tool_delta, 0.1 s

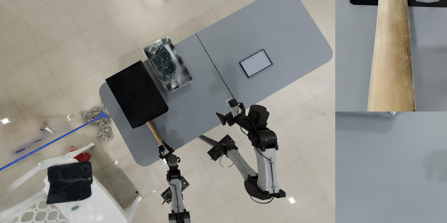R 331 706 51, -36 78 51, 82 1 57, 94. L -31 918 -183, -45 58 68, 84 2 54, 32. Camera 960, 1 100 5, 100 -1 0

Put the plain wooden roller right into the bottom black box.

R500500500500500500501 L543502544491503503468
